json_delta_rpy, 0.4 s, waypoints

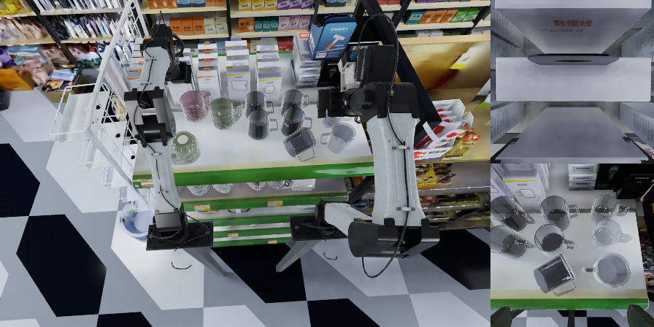R 259 -241 296, 64 1 -77, 1 -100 -1, 92. L 560 246 115, 42 1 -91, 0 -100 -1, 78. Camera -188 23 827, 47 -2 -88, -6 -100 -1

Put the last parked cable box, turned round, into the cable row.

{"right": {"position": {"x": 0.0, "y": 0.1, "z": 0.0}, "rotation": {"roll": 0.0, "pitch": -0.1, "yaw": 0.1}}, "left": {"position": {"x": -2.9, "y": 2.1, "z": -1.8}, "rotation": {"roll": -0.1, "pitch": 0.0, "yaw": 0.4}, "grip": 0.80}}
